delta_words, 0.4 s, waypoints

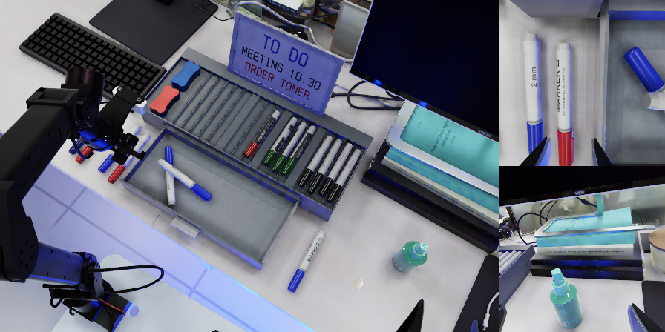R 305 702 79, 30 8 95, 94 17 -31, 88. L -261 790 422, 15 96 23, 86 -1 -51, 28. Camera 867, 0 90 43, 100 0 0

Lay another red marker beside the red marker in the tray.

R right 0 tipaway 0 L left 14 down 4 near 4 tipleft 1 open 1
